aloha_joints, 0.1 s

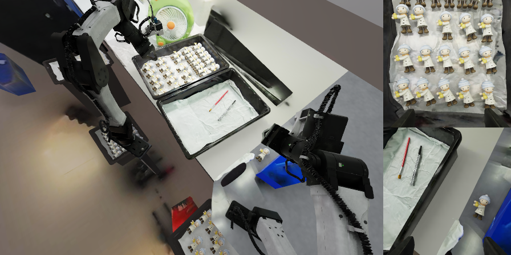R joints 19 57 62 -59 -6 20, 237 -207 226, 51 30 -81, 10 -95 -29, 70. L joints 25 95 90 -69 22 48, 352 403 203, 39 -23 -89, -45 -89 3, 69. Camera -84 -90 721, 38 24 -90, 54 -84 0
[0.432, 1.666, 1.579, -1.204, 0.384, 0.842, 0.73, 0.338, 1.002, 1.078, -1.027, -0.113, 0.354, 0.75]

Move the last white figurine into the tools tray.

[0.426, 1.628, 1.567, -1.192, 0.406, 0.850, 0.74, 0.338, 1.002, 1.078, -1.027, -0.113, 0.354, 0.75]
